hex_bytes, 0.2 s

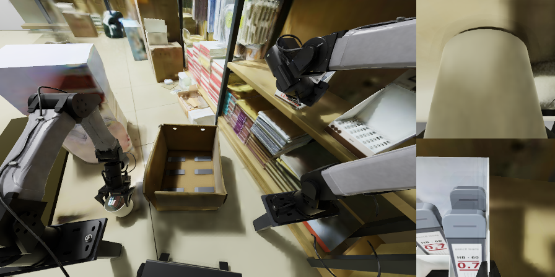R 353 211 406, 79 39 47, 52 -4 -85, 2. L -351 683 180, 5 79 -61, 100 -1 8, 85. Camera 277, 6 75 66, 100 -8 0

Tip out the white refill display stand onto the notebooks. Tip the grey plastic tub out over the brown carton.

8997DF76A83F7D27F4FFF79680276C804800805845
